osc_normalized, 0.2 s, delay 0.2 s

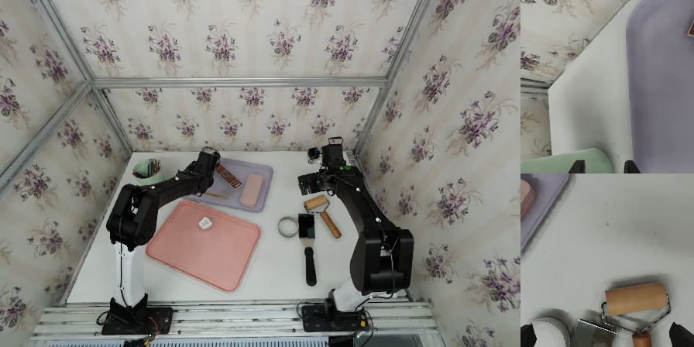R 404 -267 186, 55 14 -82, 25 -97 1, 84. L 534 202 113, 73 43 -53, -20 -60 -77, 22. Camera -138 -63 878, 65 -2 -76, -2 -100 1

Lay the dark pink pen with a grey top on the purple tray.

[0.000, 0.000, 0.000, 0.000, 0.000, 0.000, -0.89, -0.097, 0.120, 0.048, -0.099, -0.261, 0.193, 0.50]
